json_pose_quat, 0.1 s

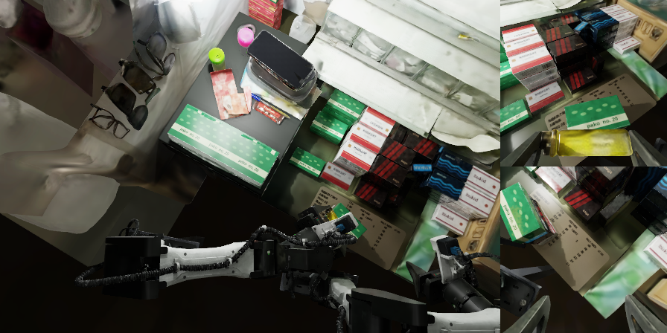R 114 -425 170, 48 26 -84, 45 -89 -1, 71. L 160 -210 159, 54 -66 -52, -77 -64 2, 81. Camera 105 -11 951, 19 4 -98, 20 -98 0
{"right": {"position": [0.114, -0.425, 0.170], "rotation": [0.072, -0.933, -0.221, -0.274], "gripper": 0.071}, "left": {"position": [0.160, -0.210, 0.159], "rotation": [0.214, 0.793, -0.364, 0.438], "gripper": 0.081}}

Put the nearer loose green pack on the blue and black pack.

{"left": {"position": [0.156, -0.220, 0.147], "rotation": [0.226, 0.787, -0.371, 0.439], "gripper": 0.079}}
